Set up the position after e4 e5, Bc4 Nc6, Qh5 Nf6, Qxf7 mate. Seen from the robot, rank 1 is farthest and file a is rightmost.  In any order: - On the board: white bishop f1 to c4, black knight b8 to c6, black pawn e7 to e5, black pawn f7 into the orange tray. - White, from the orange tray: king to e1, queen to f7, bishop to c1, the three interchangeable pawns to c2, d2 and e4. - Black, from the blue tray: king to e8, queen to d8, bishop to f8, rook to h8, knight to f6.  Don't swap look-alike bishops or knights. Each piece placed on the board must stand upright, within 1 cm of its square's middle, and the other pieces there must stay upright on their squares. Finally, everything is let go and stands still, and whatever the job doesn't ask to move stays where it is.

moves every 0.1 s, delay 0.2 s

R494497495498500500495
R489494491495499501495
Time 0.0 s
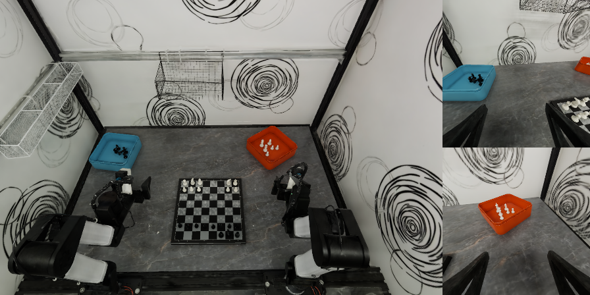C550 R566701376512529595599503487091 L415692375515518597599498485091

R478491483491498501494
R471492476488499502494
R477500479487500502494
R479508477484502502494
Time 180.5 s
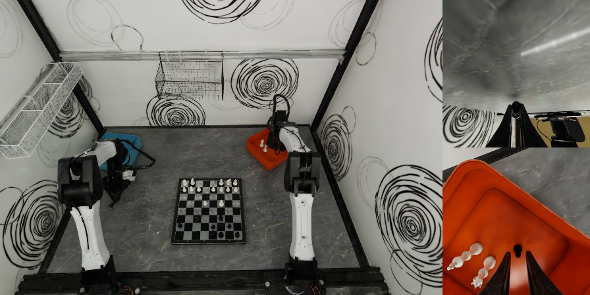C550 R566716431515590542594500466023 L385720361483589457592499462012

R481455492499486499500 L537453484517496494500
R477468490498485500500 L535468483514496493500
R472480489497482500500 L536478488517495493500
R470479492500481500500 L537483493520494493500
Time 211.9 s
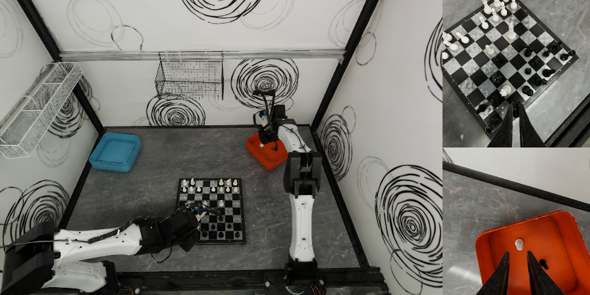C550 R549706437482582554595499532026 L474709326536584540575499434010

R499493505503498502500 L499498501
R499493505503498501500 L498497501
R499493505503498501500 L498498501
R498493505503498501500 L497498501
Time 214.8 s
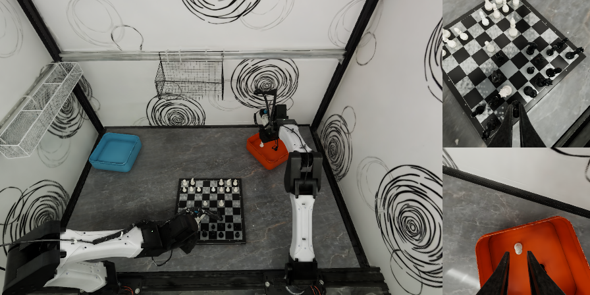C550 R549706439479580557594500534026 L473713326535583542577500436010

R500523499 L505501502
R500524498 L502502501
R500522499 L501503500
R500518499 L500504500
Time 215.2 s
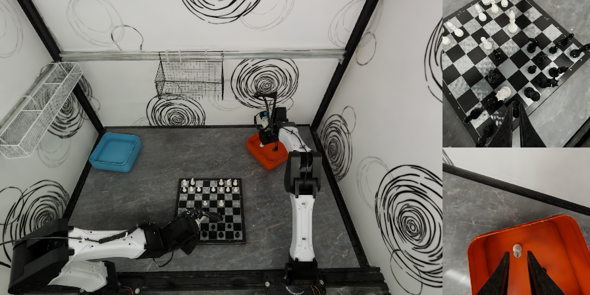C550 R549709439479579557594500534026 L474715327536583543577500436010

R500518499 L500504500
R500518499 L500504500
R500520499 L499504499
R500519498 L499504500
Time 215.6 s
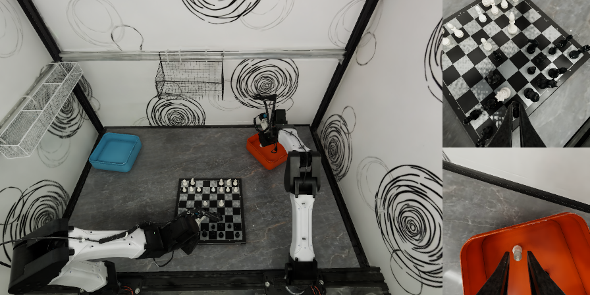C550 R549712439479579557594499534026 L474715327537583543577500436010

R500517497 L499503500
R500514497 L500503500
R500512498 L500503500
R500512497 L500503500
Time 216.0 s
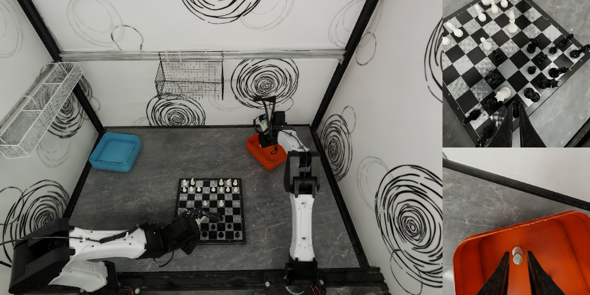C550 R549714439479579557594499534026 L474715327536583543577500436010

R500512497 L500502500
R500512497
R500512497
R500512497
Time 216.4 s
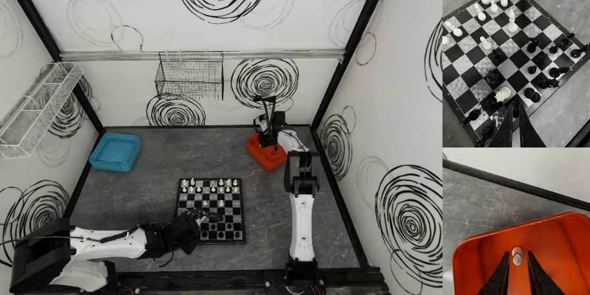C550 R549714439479579558594499534026 L474715327536583543577500436010

R500512497
R500511497
R500511497
R500507497
R500504498
R500503498
R500503499
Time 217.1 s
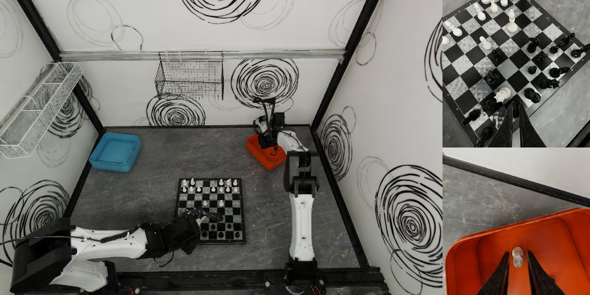C550 R549716439479580557594500534026 L474716327536583543577500436010

R500503499
R500503499
R500503499
R500503499
R500503499
R500502499
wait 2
R500501499499500500495 L499501499499500500514
R500501499499500500495 L499501499499500500514
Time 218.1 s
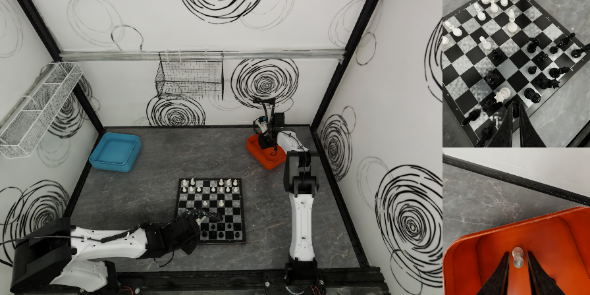C550 R549717439479580556594500534026 L474716327536583543577500436010

R500501499499500500494 L500500499500501500509
R500500499499500500494 L500498499
R500500499500500500494 L500498499
R500499499500500500494 L500498500
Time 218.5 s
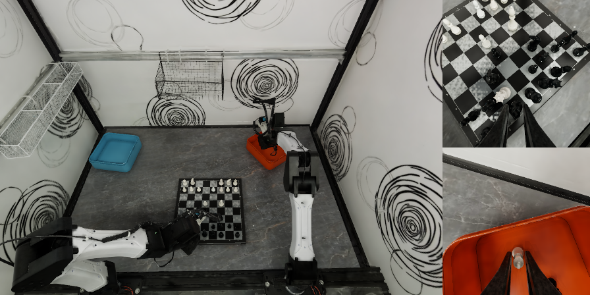C550 R549717439479580556594500534019 L474716327535583543577500436023

R500499499500500500494 L500498499
R500499499500500500495 L500498499
R500499499500500500495 L501498499
R500499499500500500495 L500498499
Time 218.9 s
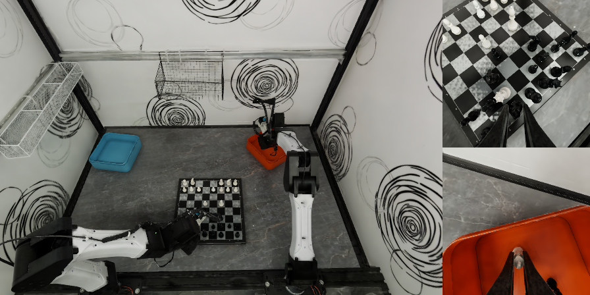C550 R549717439479580556594500534013 L474716327535583543577500436023

R500499499500500500507 L500498499
R500491499 L500490500
R500483499 L500482499
R500472498 L500471499
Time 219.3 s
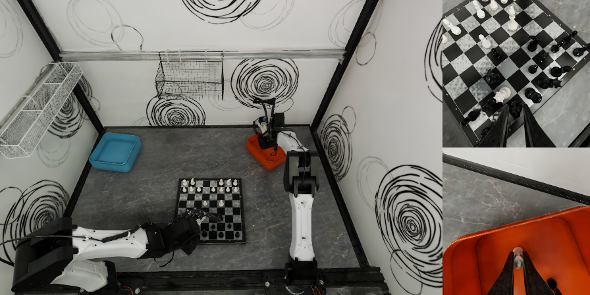C550 R549717439479580556594500535013 L473716327535583543577500436023

R500461498 L503459501
R495442496 L499446502501500496517
R490427493 L492440502501500498517
R476424480502499500500 L472442503502501498509
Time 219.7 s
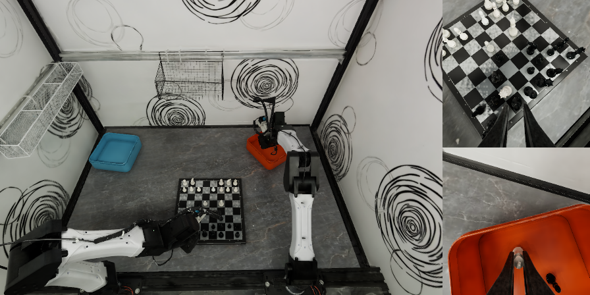C550 R549715438479582554594501535013 L474710327535583543577500436027

R478433482504499500500 L472462503
R467435475504498500500 L459469503501501500500
R465455472503499500500 L459480502501503501500
R464472467 L455481505502503499500
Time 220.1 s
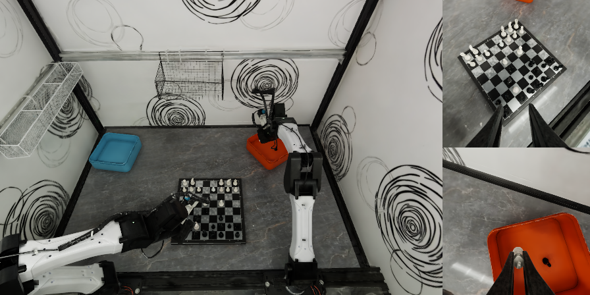C550 R545701435478581554593501537013 L468693329538580546578499437039

R464479467501501499500 L456483504504504498500
R475477481504502499500 L469494498502505500500
R476472486507502500500 L471501497501507500500
R475470486508502500500 L469503500502507499500
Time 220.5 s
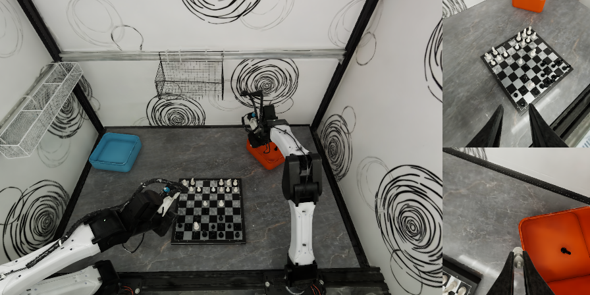C550 R533699423475584549591503541013 L454686334539577551580499440039

R471471480508502500500 L461503503503506498500
R474470486508502500500 L474499499503507498500
R473470486508502501500 L478500498503509497500
R474472486508502501500 L478502499504510497500
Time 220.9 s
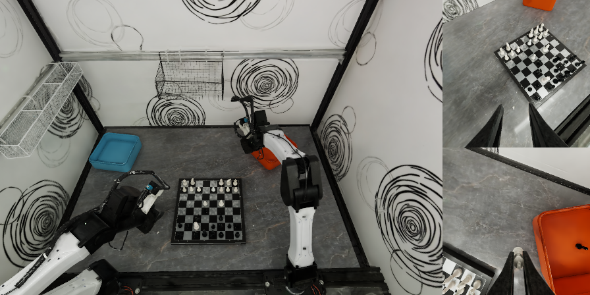C550 R524699415475584548590502543013 L441686337537576553582501442039

R471475480507502501500 L469505502504508496500
R475474485507502501500 L481503498504510496500
R473474485507502501500 L489502497505512496500
R474476485507503501500 L492502497506513496500
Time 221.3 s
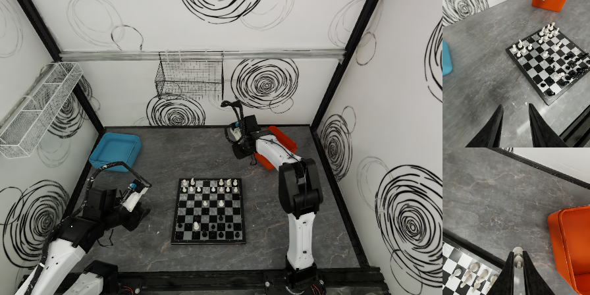C550 R515698408474584547589502546013 L428688339537574555583500444039

R471478480507503501500 L486503499506510496500
R475478484507503502500 L492502499505509496500
R475479485507503502500 L500503497504510496500
R475480486507503502500 L504504497504509496500
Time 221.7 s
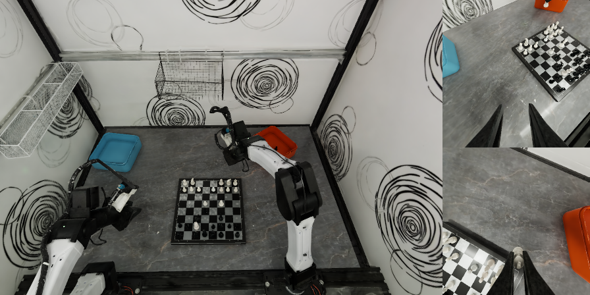C550 R506699400473584547588501548013 L421689341540572557582501442039

R471483482507503502500 L503505497504508496500
R475482486507503502500 L502503498504506497500
R475485485507503503500 L505498500504505497500
R475487487507503503500 L506495500505505497500
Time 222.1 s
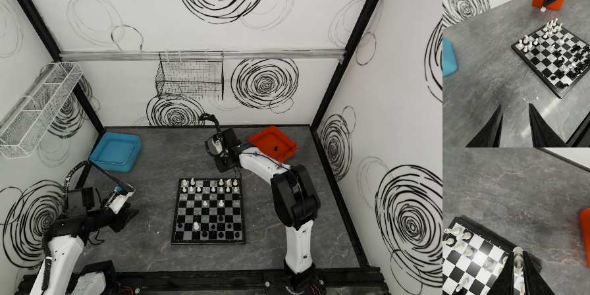C550 R497701393472584546587501550013 L419692340543572555579500439039

R474489485507503503500 L506495500504504497500
R476486489507503503500 L506495501504504497500
R480488493507503503500 L506495500504503497500
R486489497507504503500 L506495500504503497500
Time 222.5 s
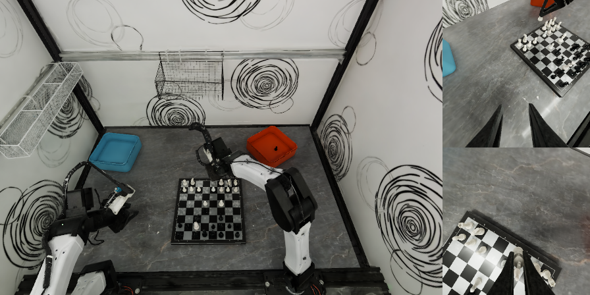C550 R489704385472584545585501552013 L419693340544571555578500437039

R488492498507504503500 L506495500504503497500
R488493498506504503500 L506495500504503497500
R489492500506504503500 L505495500504503497500
R492489503506504503500 L506495500504503497500
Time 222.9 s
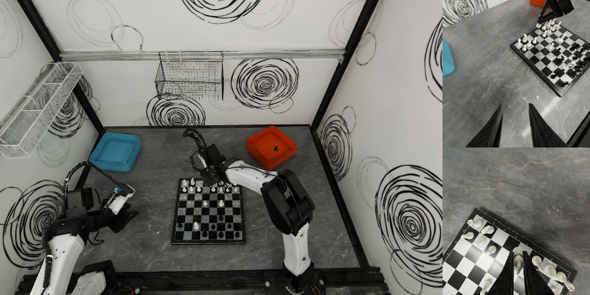C550 R484707382471584546585501552013 L419693340544572554578500437039

R494491504505504502500 L505494501504503497500
R495494504505503502500 L505495500504503497500
R495496503504503501500 L505495500504503497500
R496499502504503501500 L506495500504503497500
